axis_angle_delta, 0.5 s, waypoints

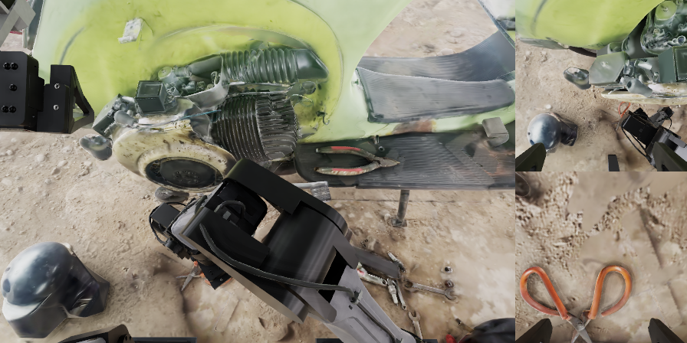R 199 93 80, 3 -9 -100, -81 -59 3, 82. L 272 255 516, 49 1 -87, 1 -100 -1, 92. Camera 47 2 755, 52 0 -86, 1 -100 1

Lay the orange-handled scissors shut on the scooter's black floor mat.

right position: 1.4 3.2 -3.7; rotation: 0.97 -0.02 0.26 2.1; gripper: 8.3
left position: 0.0 0.0 0.0
